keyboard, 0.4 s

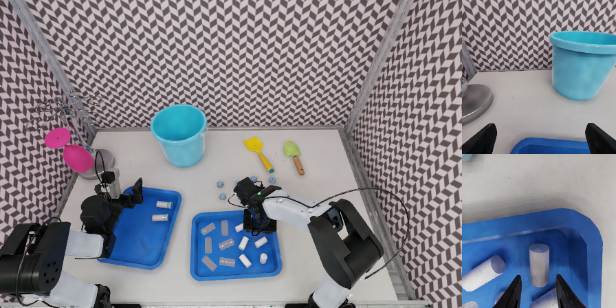R 82 851 383, 2 99 17, 100 -1 -9, 36. L -361 745 504, 9 13 99, 100 -2 -8, 93. Camera 881, -1 77 64, 100 1 0

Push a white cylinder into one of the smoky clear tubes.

R> d2 f6 s2 x1
